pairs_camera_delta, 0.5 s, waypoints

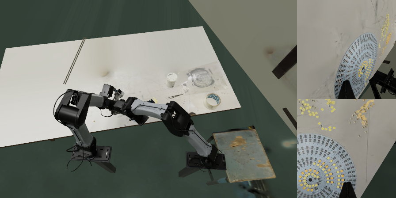R -32 112 1055, 27 24 93, 66 66 -36, 2. L -123 69 1084, 70 28 65, 71 -35 -61, 0. Camera 1000, 2 -48 -88

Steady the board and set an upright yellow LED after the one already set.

R: position x=+1 y=+2 z=-6 rotation rx=-0.2 ry=-0.1 rz=+0.1 grip=-2 | L: grip=+1
